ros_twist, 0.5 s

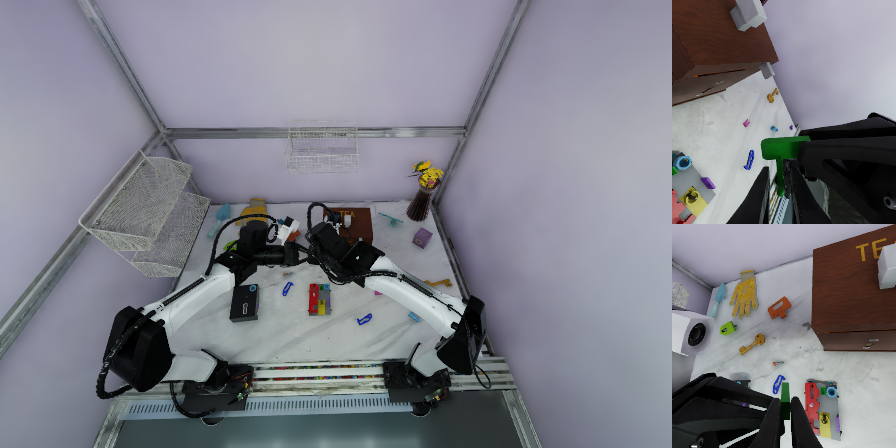R 303 -10 275, 67 32 -67, 6 -92 -38, 6. L 293 15 251, 17 -93 -33, -40 -37 84, 15. Camera -109 -49 904, 63 -2 -78, -3 -100 0

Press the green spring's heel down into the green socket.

right_twist: {linear: {x: -0.009, y: 0.004, z: -0.059}, angular: {x: -0.13, y: 0.13, z: 0.01}}
right_gripper: {position: 0.000}
left_twist: {linear: {x: -0.019, y: 0.091, z: 0.025}, angular: {x: 0.03, y: 0.00, z: 0.03}}
left_gripper: {position: 0.015}
